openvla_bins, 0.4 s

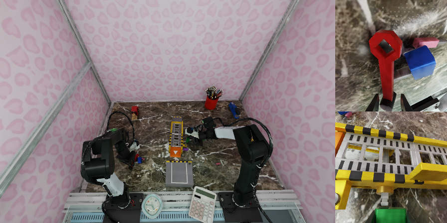R 142 198 941, -76 37 53, 10 -75 66, 37. L -223 321 846, 24 83 50, 89 2 -45, 27. Camera 876, -2 -65 -76

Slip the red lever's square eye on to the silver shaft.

128 128 128 128 128 128 71 128 129 128 128 128 128 75
